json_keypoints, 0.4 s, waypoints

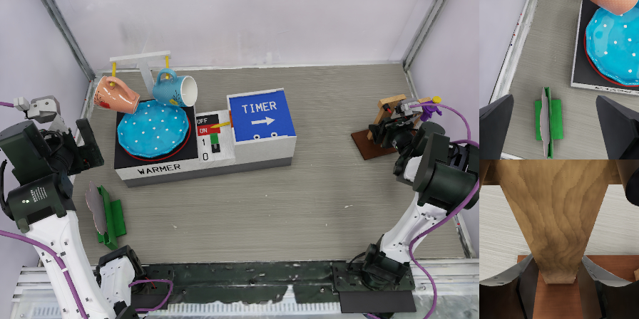R 430 -396 76, 95 25 -20, 26 -97 -1, 36. L 216 387 304, 84 23 -50, 26 -97 -1, 87. Camera -193 7 938, 51 2 -86, -1 -100 -3
{"right": {"points": [316.2, -426.4, 99.5, 422.8, -368.9, 76.3, 437.2, -423.3, 75.9]}, "left": {"points": [115.7, 359.6, 363.5, 229.7, 335.1, 302.9, 202.4, 438.5, 304.1]}}

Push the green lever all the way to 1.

{"right": {"points": [312.7, -428.7, 102.0, 423.2, -387.0, 78.4, 428.5, -406.3, 77.8]}, "left": {"points": [115.9, 359.6, 363.5, 230.0, 334.4, 303.0, 202.6, 438.9, 304.1]}}
